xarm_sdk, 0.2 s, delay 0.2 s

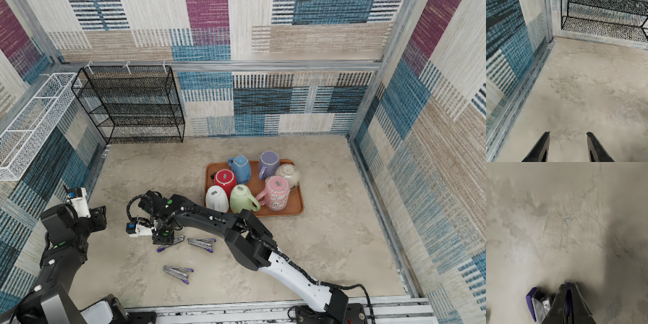R 255 236 16, -3 45 -89, 100 9 1, 6. L 316 421 127, 84 11 -53, 17 -98 6, 40. Camera -123 -58 883, 64 -1 -77, -3 -100 -2
right.set_servo_cartesian([255.0, 236.0, 15.7, 179.4, -26.9, 95.6])
right.set_gripper_position(53)
left.set_servo_cartesian([316.0, 420.7, 127.2, 173.2, -57.5, 15.7])
left.set_gripper_position(370)

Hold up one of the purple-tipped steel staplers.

right.set_servo_cartesian([252.9, 235.2, 39.6, 178.9, -28.4, 95.4])
right.set_gripper_position(0)
left.set_servo_cartesian([315.9, 420.5, 127.3, 173.2, -57.5, 15.8])
left.set_gripper_position(365)
